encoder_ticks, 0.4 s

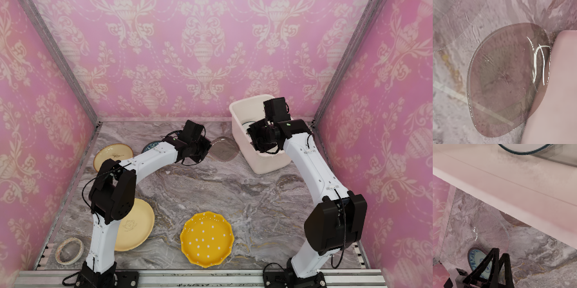R joints 12 96 95 -50 -12 76, 429 -176 245, 55 33 -77, -66 -40 -64, 34. L joints -33 124 98 -21 4 -81, 483 -14 107, 53 -42 -74, 53 -51 68, 29. Camera -109 -46 883, 62 0 -78, 0 -100 0
2186,3144,3125,1485,1916,2908,34,1675,3456,3165,1805,2093,1121,29

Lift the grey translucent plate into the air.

2237,3065,3041,1518,1889,2893,35,1670,3496,3192,1813,2113,1095,28
